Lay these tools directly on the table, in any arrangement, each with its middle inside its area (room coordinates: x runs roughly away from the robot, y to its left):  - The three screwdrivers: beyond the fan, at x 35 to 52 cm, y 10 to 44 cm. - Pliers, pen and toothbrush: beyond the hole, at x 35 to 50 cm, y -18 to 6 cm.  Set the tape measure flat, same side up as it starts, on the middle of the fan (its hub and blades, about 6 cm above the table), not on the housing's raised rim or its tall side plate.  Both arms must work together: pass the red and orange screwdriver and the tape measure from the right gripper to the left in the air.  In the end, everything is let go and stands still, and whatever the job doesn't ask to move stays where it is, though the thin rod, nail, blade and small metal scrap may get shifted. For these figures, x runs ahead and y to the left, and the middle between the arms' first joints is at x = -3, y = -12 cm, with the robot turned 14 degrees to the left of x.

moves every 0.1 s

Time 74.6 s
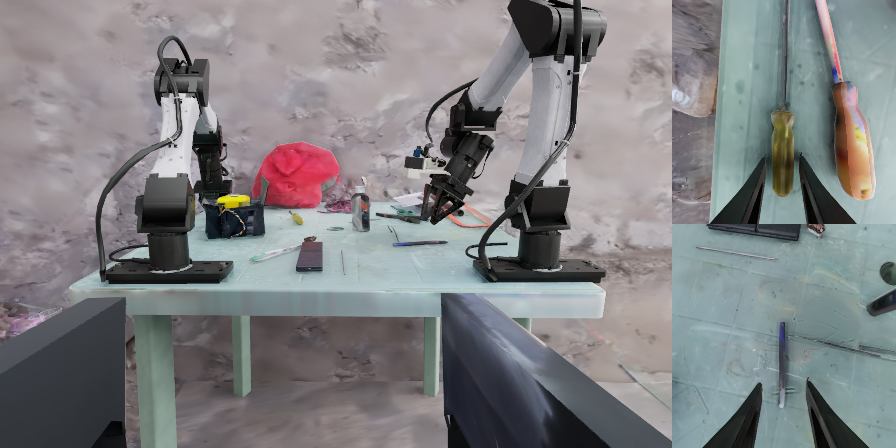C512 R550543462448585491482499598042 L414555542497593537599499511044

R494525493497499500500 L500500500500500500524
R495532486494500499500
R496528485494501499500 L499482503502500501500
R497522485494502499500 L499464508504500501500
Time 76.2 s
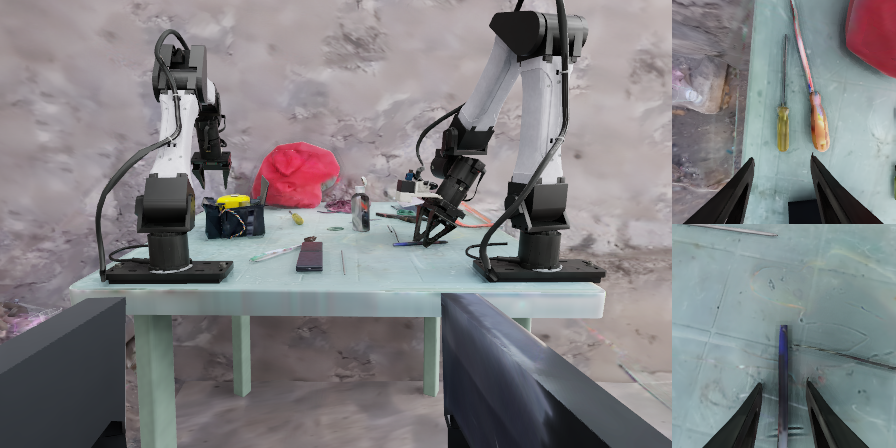C512 R547555460448585489482502598042 L414533542497593536599499511056

L499491501
hold
L500505499
L500504499
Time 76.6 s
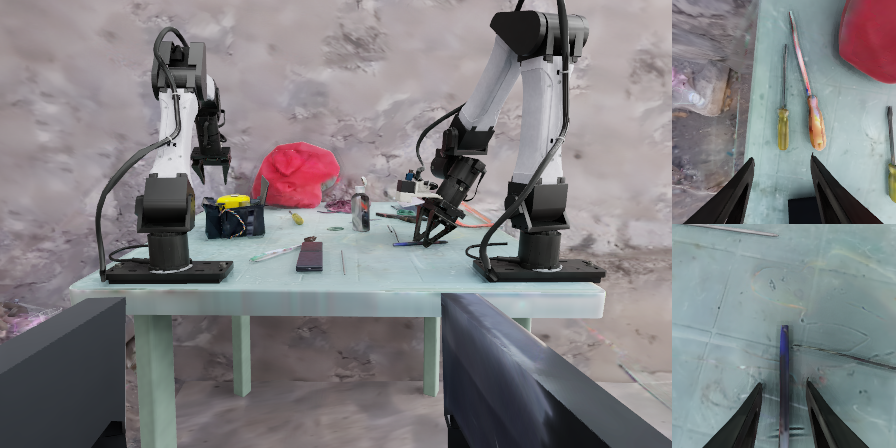C512 R547555460448585489482502598042 L414531543497593537599499511056

L500504499
L500504499
L500504499
L501504499
L501504499
L500504499
L501504499
L501504499
L501504499
L500504499
L500504499
L500504499
L500504499
R500500501500499500460 L500504499499500500487
R500500501500499500460 L500504499499500500487
R500500501500499500485 L500503499499500500493
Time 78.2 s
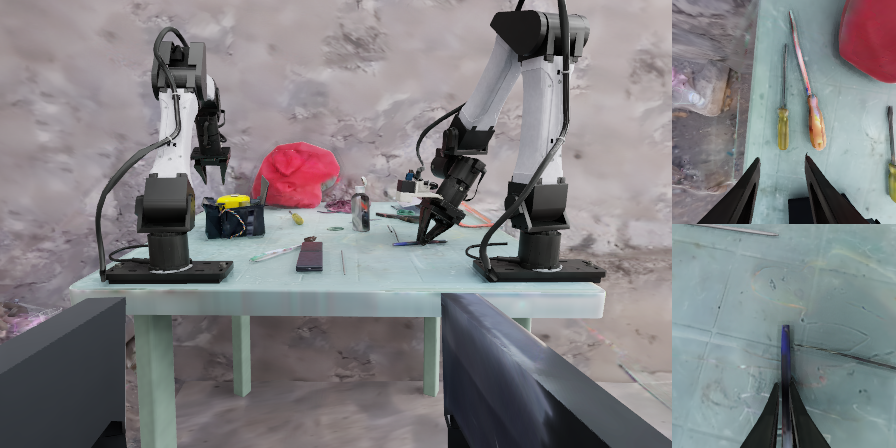C512 R547555460449585489482502598009 L414531543497593537599499511044

R500500502500499500493 L500503499
R500500502500500500493 L500503500
R500500502500500500493 L500503500
R499486508503500501493 L506503481498503499500
R498472514505500501493 L511503462497506499500
